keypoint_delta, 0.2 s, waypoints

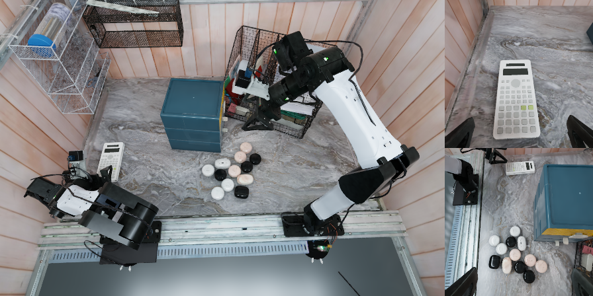R 60 510 421, -69 72 4, 8 1 100, 97. L -452 743 365, -1 51 86, 100 1 1, 97. Camera 844, -1 86 52, 100 1 0

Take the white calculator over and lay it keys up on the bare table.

done
